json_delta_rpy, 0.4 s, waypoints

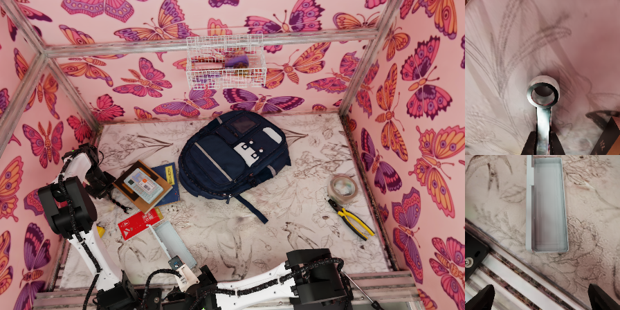R 42 103 101, 53 35 -77, 55 -83 0, 86. L 374 444 16, -12 4 -99, 81 -58 -12, 12. Camera -96 -45 983, 54 -1 -84, -5 -100 -3

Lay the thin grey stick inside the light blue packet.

{"right": {"position": {"x": 0.0, "y": 0.2, "z": 0.1}, "grip": 0.92}, "left": {"position": {"x": -4.7, "y": -18.4, "z": 86.3}, "rotation": {"roll": 1.2, "pitch": -1.9, "yaw": -1.1}, "grip": 0.06}}
